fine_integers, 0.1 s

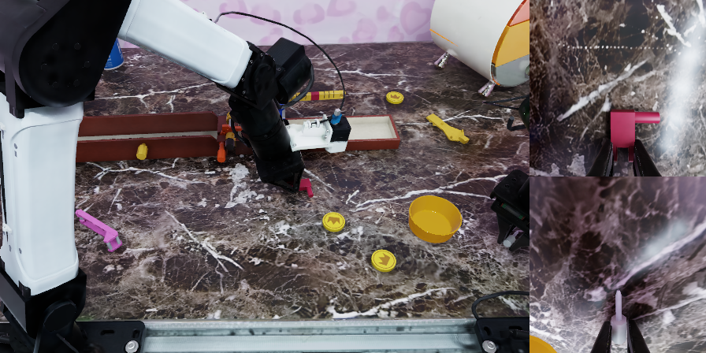R 155 -298 15, 4 5 -100, -75 -65 -7, 12. L 276 12 16, 6 -32 -95, -98 -18 0, 18. Camera -219 45 540, 70 1 -72, 0 -100 -2
15530,-29787,1496,-27958,12784,-264,1174,27565,1203,1577,22332,-18637,3752,1779

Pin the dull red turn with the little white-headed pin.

15531,-29787,1496,-27967,12762,-259,8,27566,1205,1577,22333,-18636,3751,1164
